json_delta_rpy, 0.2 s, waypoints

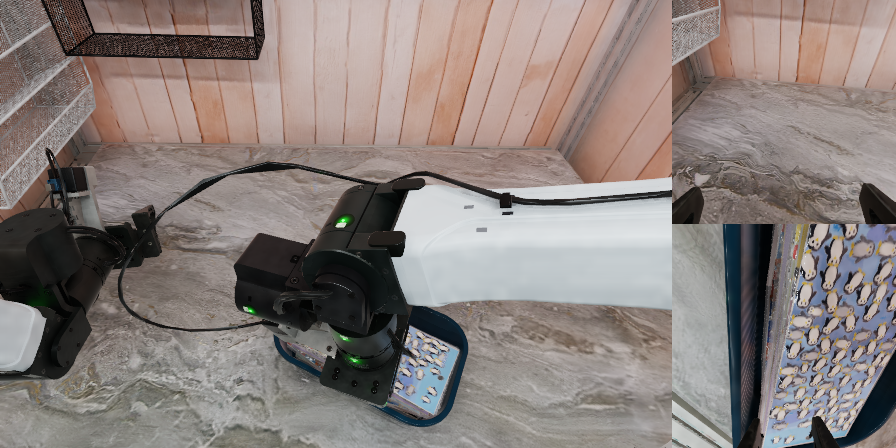R 158 -39 104, 20 -17 -96, 90 -35 25, 28. L 384 320 126, 98 8 -19, 9 -99 6, 91. Camera -48 25 534, 71 -5 -70, -3 -100 4

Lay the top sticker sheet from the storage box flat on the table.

{"right": {"position": {"x": 11.4, "y": 5.4, "z": -2.1}, "rotation": {"roll": 3.0, "pitch": -3.9, "yaw": -2.8}, "grip": 0.33}}
